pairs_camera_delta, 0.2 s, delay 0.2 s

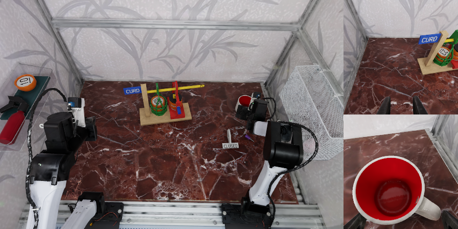R 409 -26 1086, 19 -35 92, 97 18 -13, 95. L -293 18 727, 1 -44 90, 100 1 0, 28. Camera 945, 1 -57 -82

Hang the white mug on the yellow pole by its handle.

R: position x=-2 y=+4 z=+3 rotation rx=-0.9 ry=-0.8 rz=+0.6 grip=+1 | L: position x=+0 y=+0 z=+0 grip=+1
